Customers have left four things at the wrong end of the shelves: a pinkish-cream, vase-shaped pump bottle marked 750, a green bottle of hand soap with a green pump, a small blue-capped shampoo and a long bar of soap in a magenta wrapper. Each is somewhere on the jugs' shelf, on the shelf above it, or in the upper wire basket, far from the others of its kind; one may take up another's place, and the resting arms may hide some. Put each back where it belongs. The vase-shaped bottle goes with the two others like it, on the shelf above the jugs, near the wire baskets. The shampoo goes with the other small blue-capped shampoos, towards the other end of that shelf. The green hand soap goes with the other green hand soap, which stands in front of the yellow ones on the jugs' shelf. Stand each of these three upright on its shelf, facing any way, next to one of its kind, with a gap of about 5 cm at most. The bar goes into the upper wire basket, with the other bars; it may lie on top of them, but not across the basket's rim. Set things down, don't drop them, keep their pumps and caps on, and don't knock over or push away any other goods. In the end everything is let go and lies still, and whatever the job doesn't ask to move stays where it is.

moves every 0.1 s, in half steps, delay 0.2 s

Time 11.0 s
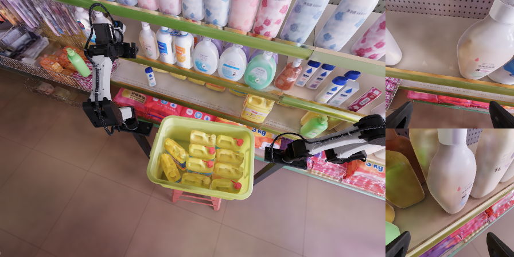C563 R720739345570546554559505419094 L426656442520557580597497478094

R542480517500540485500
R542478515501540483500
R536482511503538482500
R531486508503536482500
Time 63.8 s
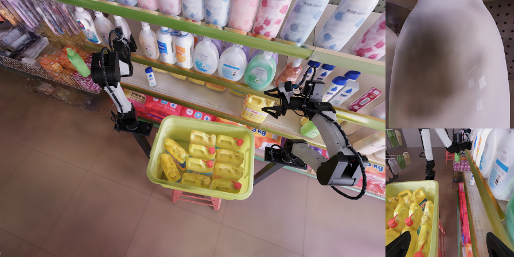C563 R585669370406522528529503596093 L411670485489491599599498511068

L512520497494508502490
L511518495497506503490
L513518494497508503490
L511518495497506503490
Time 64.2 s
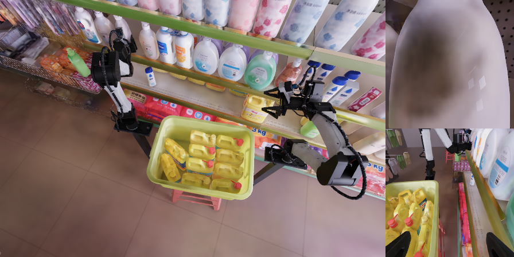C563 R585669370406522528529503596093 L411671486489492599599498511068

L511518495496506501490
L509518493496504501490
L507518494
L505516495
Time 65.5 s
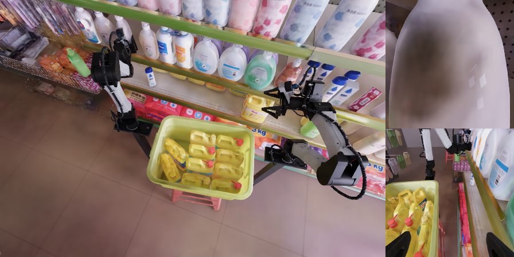C563 R585669370406522528529503596093 L412671485492490599600499508068

L501526502492500500490
L501526504492500500490
L501526504491500498490
L499526504491500498490
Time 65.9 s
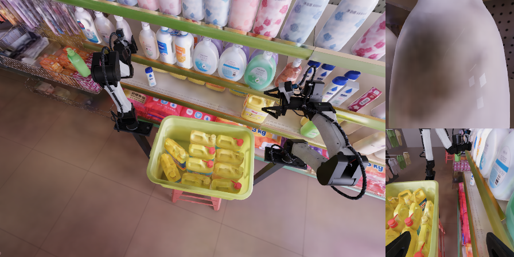C563 R585669370406522528529503596093 L412671484492489599600499508068

L499526504491500498490
L499526504491500498490
L501526504491500498490
L501526504489500499490
L499524502489500499490
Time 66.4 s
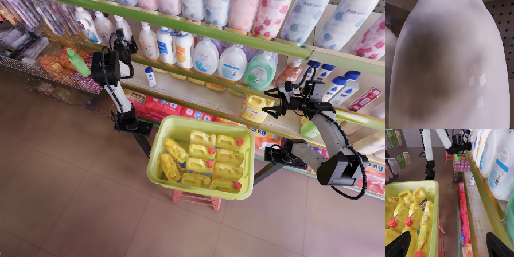C563 R585669370406522528529503596093 L412671485492488599600499508068

L499524502489500499490
L499524502489500499490
L501524502491500498520
L501524502491500498520
L501524502491500498518
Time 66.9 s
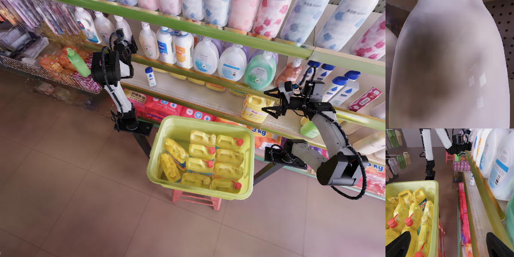C563 R585669370406522528529503596093 L412671485492488599600499508068

L499520502492500500500
L498516501494500500500
L500510500
L500506500
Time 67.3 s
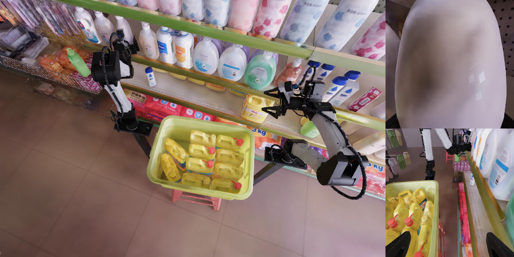C563 R585669370406522528529503596093 L412673485492491599600499508086

hold
L502494493
L502484485504500501500
L502490470500500500500
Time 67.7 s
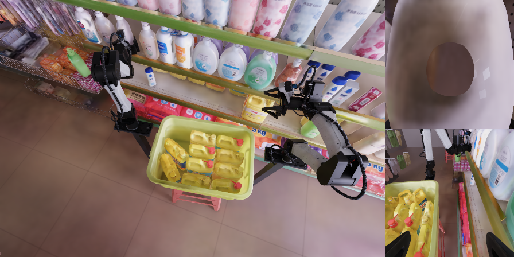C563 R585669370406522528529503596093 L412674485492492599600499508086

L504496457498500501500
L506494434
L507488421
L506486426498500501500
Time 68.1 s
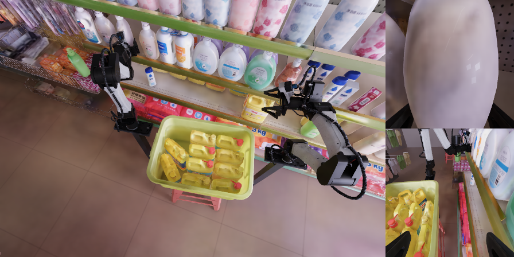C563 R585669370406522528529503596093 L412674480492494599600499508086

L508486425501500502507
L509482423504502501507
L508482425506502500500
L478476438510496499500
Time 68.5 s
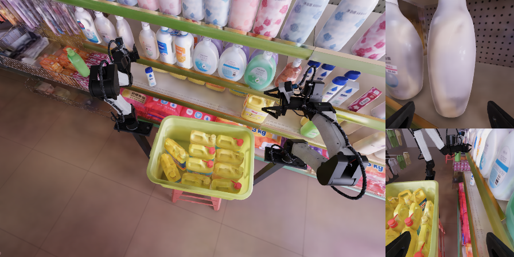C563 R585669370406522528529503596093 L413674467492495600600498508093

L450476450514488498500
L434482456514484498500
L430492466512484497500
L428488473512484497500
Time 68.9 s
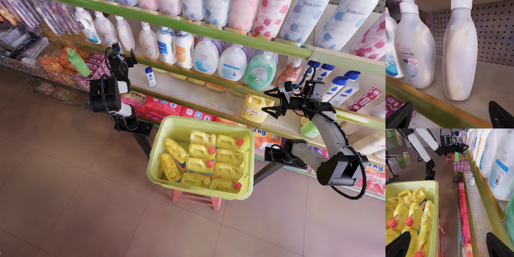C563 R585669370406522528529503596093 L407675458486494599599498514093

L425486478514484498500
L423486486513482501500
L421480493515482502500
L420466496518482503500
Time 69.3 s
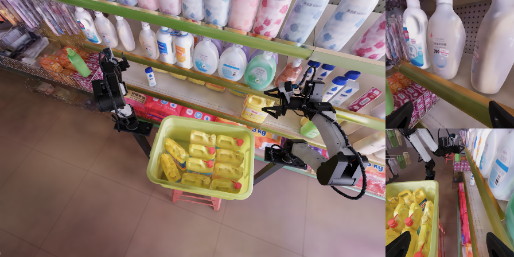C563 R585669370406522528529503596093 L394679454474496597597497526093

L419464500518482505500
L418462505517482510500
L417464509518482512500
L417468507516482512500
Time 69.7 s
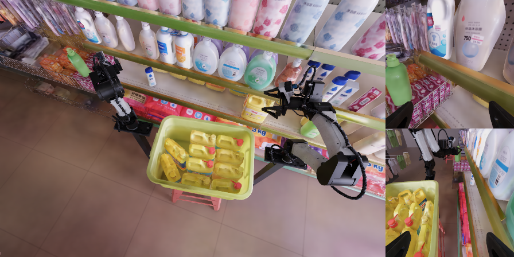C563 R585669370406522528529503596093 L380686453463501593593496537093

L415468509515482515500
L442456508517488516500
L440458509515488517500
L434466508513484515500
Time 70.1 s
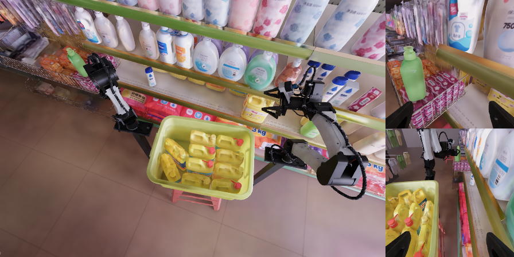C563 R585669370406522528529503596093 L368691454454503589589496546093

L438466509513486515500
L432474511513484515500
L426480509511482516500
L410488511510478514500
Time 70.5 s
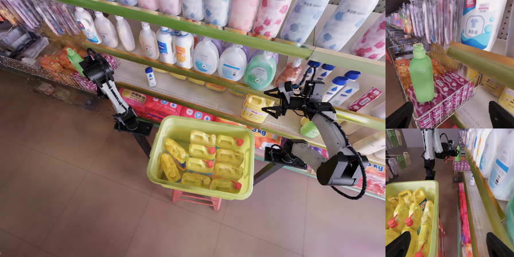C563 R585669370406522528529503596093 L361694455450504586586496550093

L408490512508478514500
L414488512511480516500
L424486509509482516500
L433482506508482514500
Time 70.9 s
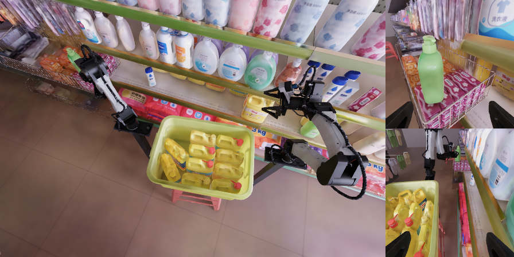C563 R585669370406522528529503596093 L350701457444506583583497556093

L449470504510486514500
L455470504510488514500
L457476504508488512500
L459478503508488512500
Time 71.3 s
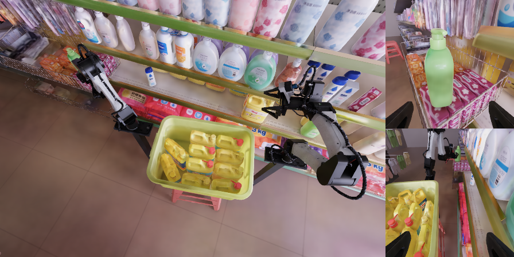C563 R585669370406522528529503596093 L344704459441506581581498559093

L461476503508488512500
L463476500507490510500
L465472500507490510500
L465472502507490510500
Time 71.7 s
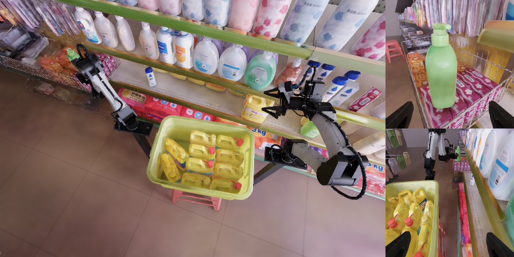C563 R585669370406522528529503596093 L342706460440507580580499560093

L468478505507492510500
L470482504507492509500
L473478501507492509500
L475470499507492510500
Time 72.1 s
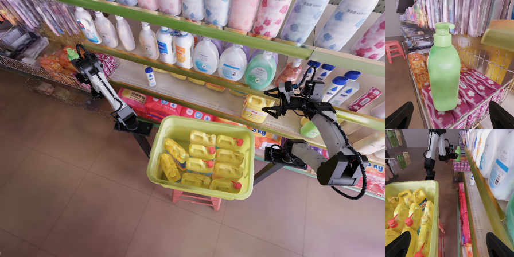C563 R585669370406522528529503596093 L340707461440507580580499560093

L475468499507492510500
L475468499507492510500
L477468498507492510500
L480474497507492509500
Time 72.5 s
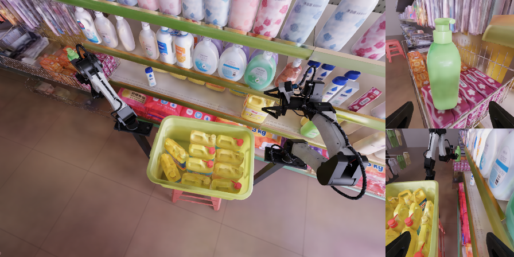C563 R585669370406522528529503596093 L340707461440506580580499560093

L489480497506494507500
L493486498504496505500
L496492499
hold
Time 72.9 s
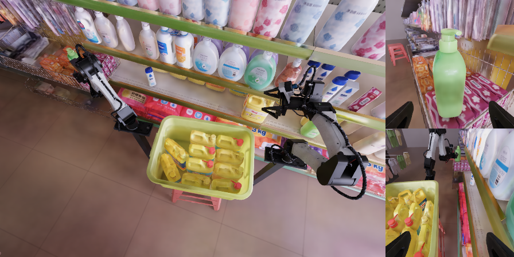C563 R585669370406522528529503596093 L337704461437502578578500563093

hold
hold
hold
hold
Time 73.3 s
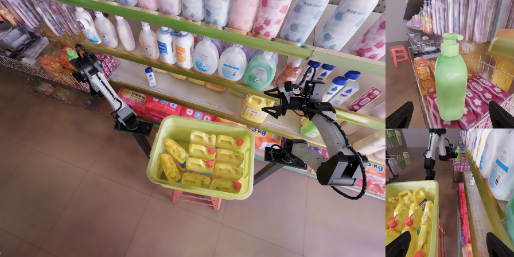C563 R585669370406522528529503596093 L337704461437501577577500563093

hold
L494506508499500498500
L487508514497496497500
L469506536497494497500
L457508554496494495500
L466518549493496491500
L474526547491498490500
